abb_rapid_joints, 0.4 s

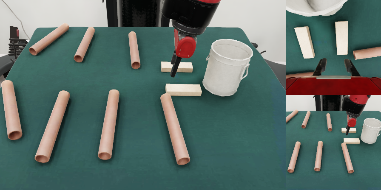R joints 2 -26 -6 88 -12 30 24, 592 93 71, -2 -13 -99, 100 -7 -1, 39. Camera 1063 0 404, -73 3 -68, 0 100 3
MoveAbsJ [1.7,-25.6,-5.6,87.7,-11.9,30.5,23.5], vmax, fine, tool0;
g_MoveTo 38.9;

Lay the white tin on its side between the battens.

MoveAbsJ [21.8,-24.4,-20.2,84.4,-14.9,42.1,37.8], vmax, fine, tool0;
g_MoveTo 37.6;
